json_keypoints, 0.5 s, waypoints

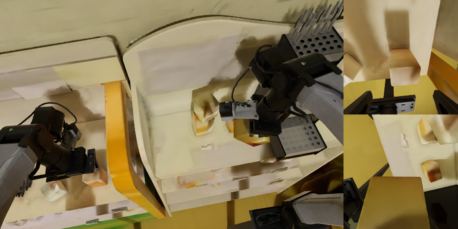R 233 -228 195, 2 14 -99, 97 -25 -2, 48. L 209 274 128, -1 -12 -99, 1 -99 12, 88. Camera -7 1 777, 48 -2 -88, -14 -99 -5
{"right": {"points": [231.1, -244.5, 313.4, 200.4, -219.6, 195.1, 266.2, -236.5, 194.0]}, "left": {"points": [210.7, 288.3, 247.1, 209.4, 220.2, 134.4, 208.3, 327.5, 121.5]}}

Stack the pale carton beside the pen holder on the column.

{"right": {"points": [228.8, -241.9, 380.3, 244.6, -172.3, 280.5, 285.5, -202.0, 279.1]}, "left": {"points": [210.7, 288.2, 247.0, 209.5, 220.6, 134.3, 208.4, 327.1, 121.5]}}
